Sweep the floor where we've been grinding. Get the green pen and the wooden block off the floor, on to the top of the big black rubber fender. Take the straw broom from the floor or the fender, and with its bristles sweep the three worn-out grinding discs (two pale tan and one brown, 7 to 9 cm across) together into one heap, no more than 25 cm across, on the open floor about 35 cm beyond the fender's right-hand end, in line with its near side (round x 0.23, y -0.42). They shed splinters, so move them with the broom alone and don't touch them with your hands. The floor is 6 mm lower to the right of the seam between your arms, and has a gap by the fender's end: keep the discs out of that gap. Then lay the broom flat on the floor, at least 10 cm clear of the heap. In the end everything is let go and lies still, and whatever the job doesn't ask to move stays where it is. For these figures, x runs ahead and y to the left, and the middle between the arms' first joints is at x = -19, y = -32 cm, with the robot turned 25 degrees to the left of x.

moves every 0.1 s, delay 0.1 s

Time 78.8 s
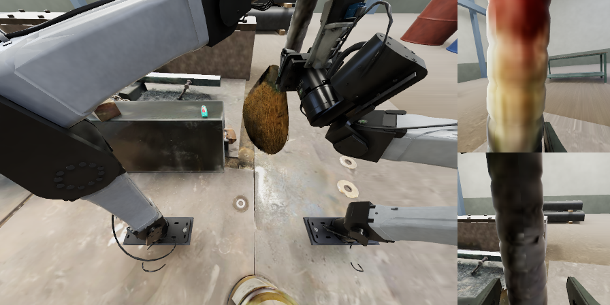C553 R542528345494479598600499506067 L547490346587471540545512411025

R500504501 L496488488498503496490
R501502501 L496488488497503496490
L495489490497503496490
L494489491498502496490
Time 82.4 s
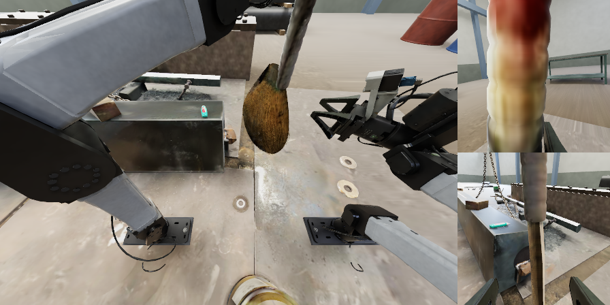C553 R561555328424499564564494576069 L545487344587469540544509411025

R502512501495499502500 L499498499
R502512501495500502500 L499498499
R502509501496500502500 L499498499
R501505501497500501500 L499498499
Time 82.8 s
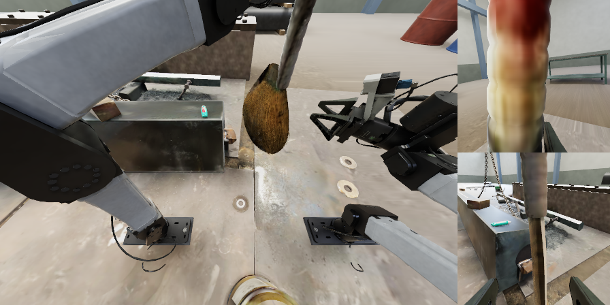C553 R562557328423500564564497577069 L545487344587469540544509411025

R501502501 L499498499
L499498499
L499498499
L499498499
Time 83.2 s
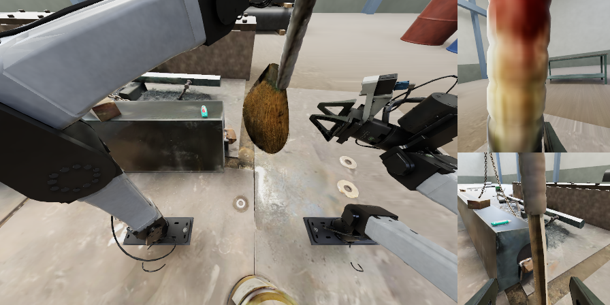C553 R562558329423500564564499577069 L545487344587469540544509411025

hold
hold
hold
hold
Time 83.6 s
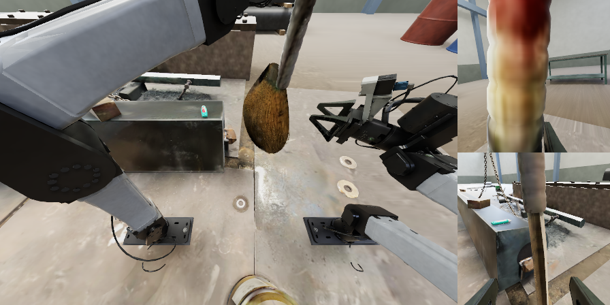C553 R562558329423501564564499577069 L545487344587469540544509411025

R495499505501500500493
R489500510502500500493
R480502520
R474503527502501501500
R481502525502503501500
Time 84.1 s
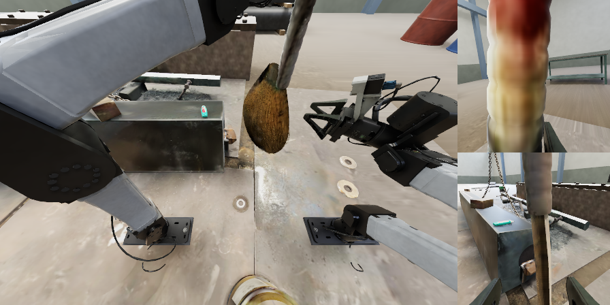C553 R555560333420500560560498580063 L545487344587469540544509411025

R481499527502505501500
R478495529504505501500
R481493524504504501500
R482493525503505501500
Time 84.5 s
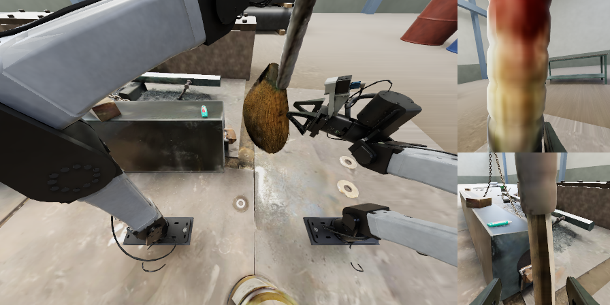C553 R548564340420501560560499580063 L545487344587469540544509411025

R480489524504504501500
R483488520504503501500
R486489518503504501500
R486488516504503501500
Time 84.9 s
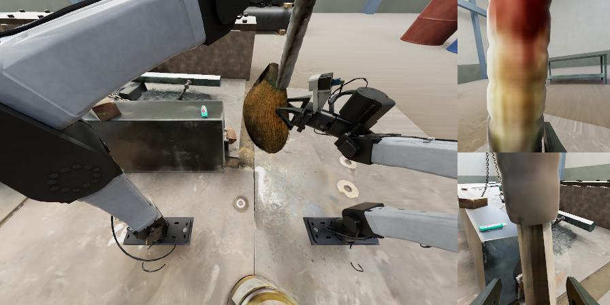C553 R542564346421501561561499579063 L545487344587469540544509411025

R485488516504503501500
R489489513503503501500
R491489511503503501500
R492487509504502501500
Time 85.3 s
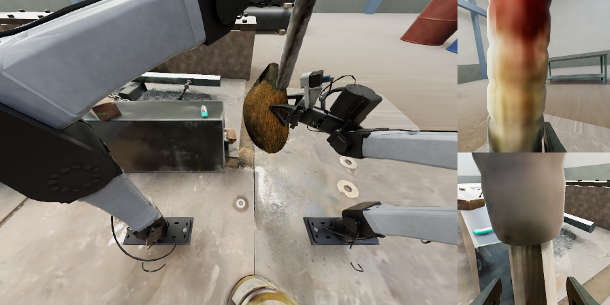C553 R539564349422501562562499578063 L545487344587469540544509411025

R491488509504502501500
R490489509504502501500
R492489507504502501500
R493489507503502501500
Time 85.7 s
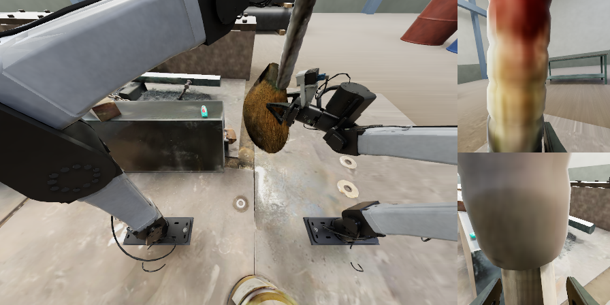C553 R536564351422500562562499578063 L545487344587469540544509411025

R493488507504501501500
R493489506504501501500
R495490504503501501500
R495490503503501501460
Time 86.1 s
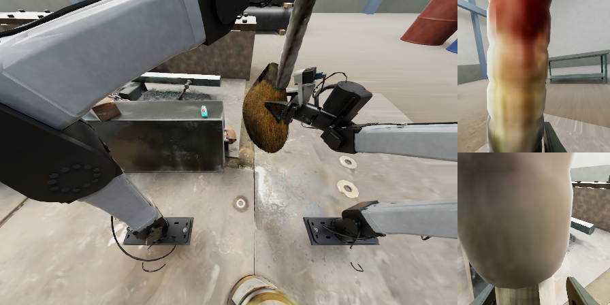C553 R536564352422500562562499578063 L545487344587469540544510411025

R496490503503501501460
R496490502503501501460
R497490503503502501471
R499490504502502501473
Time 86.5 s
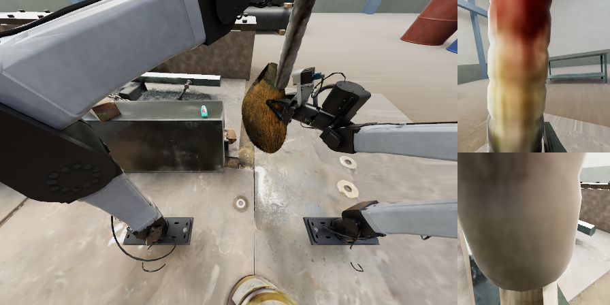C553 R534563352421500562562497579027 L545487344587470539544510411025

R500491504502502501473
R501492503502502501473
R502494502 L500502501
R502495502 L500502501
